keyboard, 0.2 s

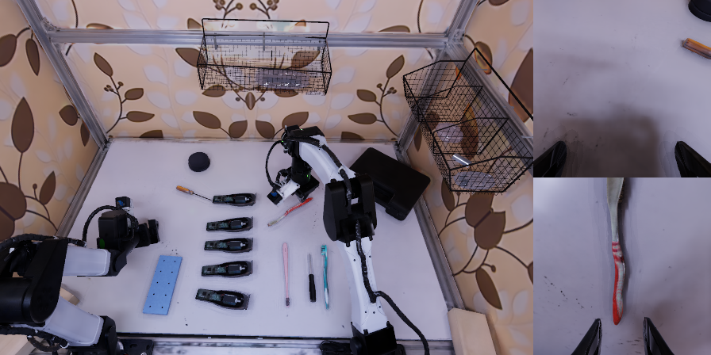R 100 803 590, 1 100 -1, -62 1 79, 33. L -384 834 492, -6 64 76, 99 -7 14, 93. Camera 862, 0 77 64, 100 0 0

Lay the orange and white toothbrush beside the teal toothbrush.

R> f3 s2
